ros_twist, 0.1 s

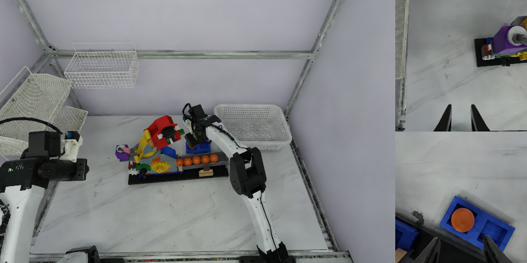R 512 -44 77, 37 24 -90, 54 -84 0, 51. L 249 324 267, 52 -1 -85, 0 -100 1, 21. Camera -120 -41 891, 65 -2 -76, -2 -100 1

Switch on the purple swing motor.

right_twist: {linear: {x: 0.000, y: 0.000, z: 0.000}, angular: {x: 0.00, y: 0.00, z: 0.00}}
right_gripper: {position: 0.052}
left_twist: {linear: {x: 0.000, y: 0.000, z: 0.000}, angular: {x: 0.00, y: 0.00, z: 0.00}}
left_gripper: {position: 0.021}
